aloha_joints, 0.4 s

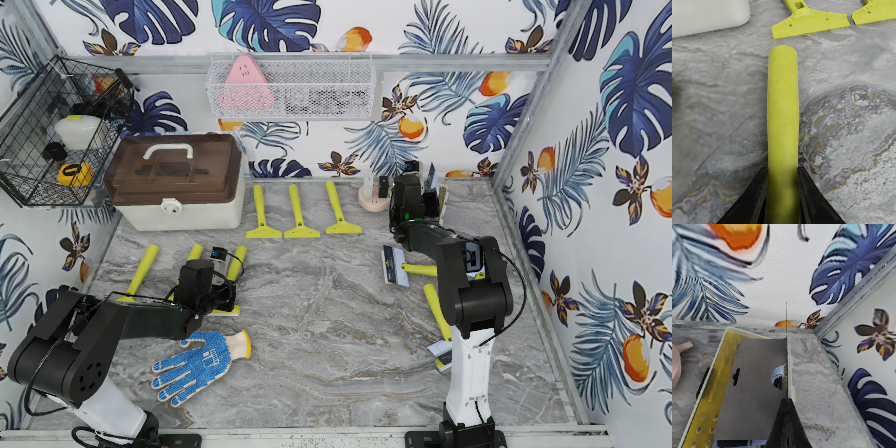R joints 9 120 79 15 37 -12, 572 -313 131, 80 -48 -36, -31 -84 45, 1. L joints -16 96 31 22 -3 -3, 372 205 16, 72 -15 -68, -21 -98 0, 23. Camera -128 -61 883, 62 -1 -78, -1 -100 0
[-0.284, 1.668, 0.549, 0.379, -0.050, -0.050, 0.25, 0.164, 2.091, 1.380, 0.258, 0.654, -0.209, 0.01]

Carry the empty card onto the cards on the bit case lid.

[-0.283, 1.699, 0.547, 0.405, -0.055, -0.056, 0.00, 0.196, 2.180, 1.354, 0.370, 0.776, -0.420, 0.00]
